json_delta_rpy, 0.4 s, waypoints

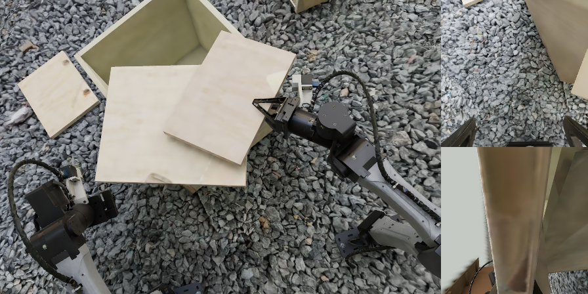R 342 -97 402, 72 69 -5, -6 -1 -100, 17. L 273 357 318, 45 1 -89, 0 -100 -1, 93. Camera -7 -4 1191, 34 2 -94, -30 -95 -13

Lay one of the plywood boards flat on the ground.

{"right": {"position": {"x": -1.6, "y": -0.2, "z": 13.4}, "rotation": {"roll": 0.9, "pitch": -2.7, "yaw": -0.1}, "grip": 0.00}}
